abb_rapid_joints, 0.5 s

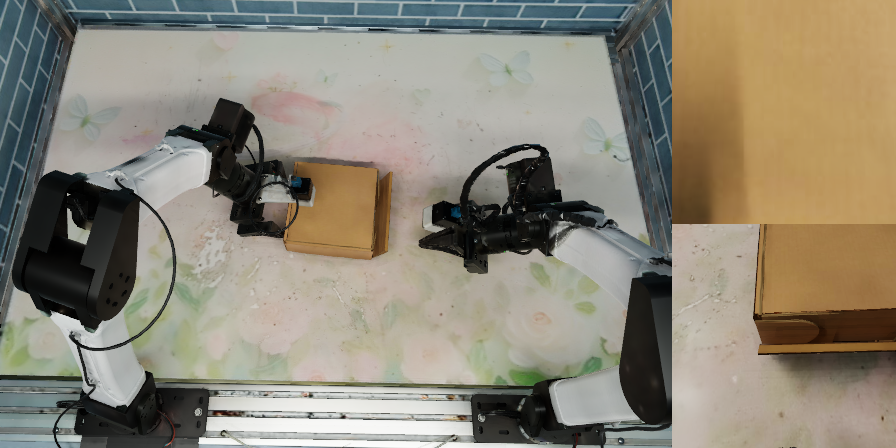R joints 7 93 44 -26 -52 -72, 267 -139 62, 5 81 -59, 100 -8 -2, 0. L joints -18 115 72 -39 31 77, 337 108 16, -5 -52 -85, -100 8 1, 83. Camera 0 9 839, 36 0 -93, 2 -100 0
T_ROB_R: MoveAbsJ [6.9,92.8,43.6,-26.2,-52.2,-71.5], vmax, fine, tool0;
T_ROB_R: g_MoveTo 0.0;
T_ROB_L: MoveAbsJ [-17.8,115.4,72.4,-38.7,30.9,76.5], vmax, fine, tool0;
T_ROB_L: g_MoveTo 83.2;

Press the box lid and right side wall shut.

T_ROB_R: MoveAbsJ [9.2,99.3,49.2,-22.5,-51.2,-67.8], vmax, fine, tool0;
T_ROB_L: g_MoveTo 83.5;
